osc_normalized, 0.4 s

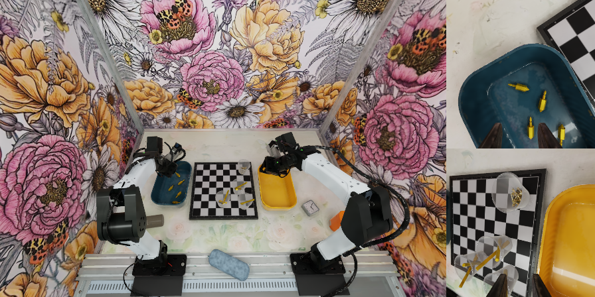R 343 -124 160, 29 43 -85, 9 -90 -43, 25. L 384 300 119, 45 -15 -88, -53 -84 -12, 34. Camera -126 68 879, 64 -1 -77, -1 -100 1

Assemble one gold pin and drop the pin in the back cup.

[-0.022, 0.109, -0.061, 0.074, 0.124, 0.055, 0.47, -0.005, -0.017, -0.023, 0.026, 0.113, -0.107, 0.30]
